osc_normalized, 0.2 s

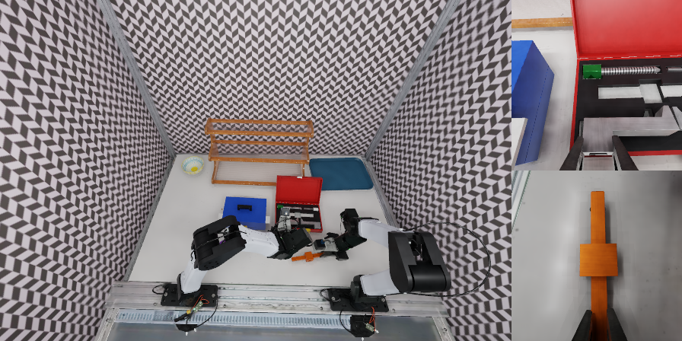R 160 -207 21, -11 56 -82, 98 18 -1, 14. L 272 -47 54, 82 -4 -57, -6 -100 -1, 25. Camera -139 46 908, 64 3 -77, 3 -100 -1

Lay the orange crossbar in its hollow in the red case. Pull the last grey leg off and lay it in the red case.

[0.000, 0.000, 0.000, 0.000, 0.000, 0.000, 1.00, 0.000, 0.000, 0.005, 0.000, 0.000, 0.000, 0.71]
